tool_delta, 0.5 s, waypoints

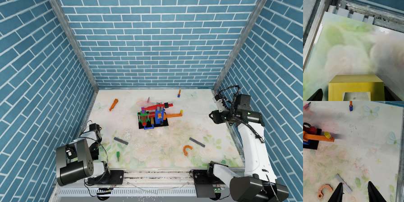R 356 605 398, -15 79 59, 97 0 24, 35. L -406 841 254, -47 87 -16, -32 0 95, 83. Camera 861, 0 77 64, 100 1 0

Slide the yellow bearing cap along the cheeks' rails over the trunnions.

R500499500500500501499 L499503502498500501501
